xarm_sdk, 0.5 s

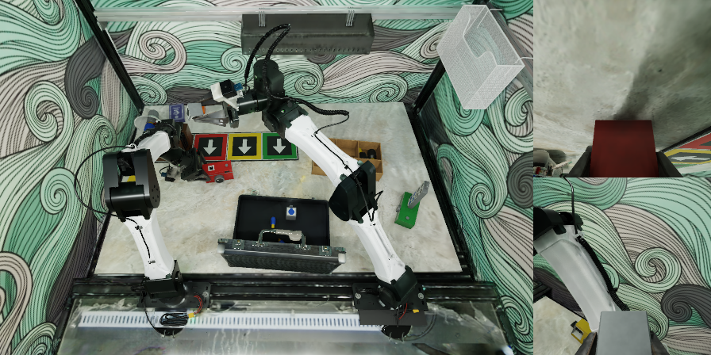R 360 207 381, -30 95 3, 86 26 43, 32. L 400 261 36, 9 -49 -87, 98 19 -1, 43. Camera -136 26 888, 52 2 -85, 1 -100 -2
right.set_servo_cartesian([360.0, 207.3, 380.9, 86.2, -64.2, -159.1])
right.set_gripper_position(299)
left.set_servo_cartesian([399.5, 260.5, 36.0, -179.5, 29.5, 100.9])
left.set_gripper_position(403)

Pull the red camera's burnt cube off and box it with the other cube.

right.set_servo_cartesian([389.0, 223.9, 300.1, 106.2, -75.1, -182.1])
right.set_gripper_position(151)
left.set_gripper_position(239)
